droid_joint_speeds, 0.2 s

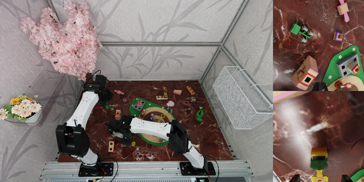R joints 71 130 114 -74 0 -3, 148 113 63, 0 0 -100, 96 -29 0, 52. L joints -7 91 85 -58 4 -51, 378 246 189, 42 -13 -90, 61 -70 39, 0. Camera -128 68 882, 64 -1 -77, -1 -100 0

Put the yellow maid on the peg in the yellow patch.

[0.01, 0.02, -0.22, 0.23, 0.00, -0.06, 0.44, 0.00, 0.00, 0.00, 0.00, 0.00, 0.00, 1.00]
